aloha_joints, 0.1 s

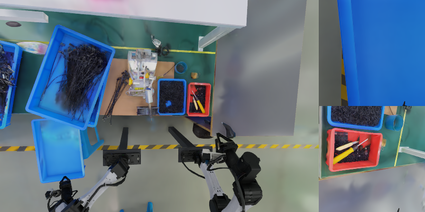R joints -2 59 91 -86 -10 -98, 202 -205 334, 59 16 -79, 78 13 61, 38. L joints 127 152 89 -22 26 32, -210 619 -174, 29 32 -90, 95 2 31, 56. Camera 422 185 1099, -9 -15 -98, 1 -99 15
[2.224, 2.658, 1.545, -0.378, 0.454, 0.560, 0.61, -0.027, 1.028, 1.581, -1.496, -0.174, -1.711, 0.42]

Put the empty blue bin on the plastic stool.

[2.258, 2.582, 1.513, -0.404, 0.409, 0.573, 0.62, -0.027, 1.028, 1.581, -1.496, -0.174, -1.711, 0.42]
